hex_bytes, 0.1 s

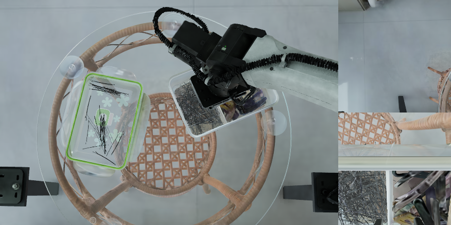R 92 799 200, 1 100 0, 92 -1 40, 28. L -444 540 291, 2 89 46, 100 -1 -2, 94. Camera 854, -1 98 20, 100 1 0

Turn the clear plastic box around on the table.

7FF7FB7FE800800800B30800800800800800800000
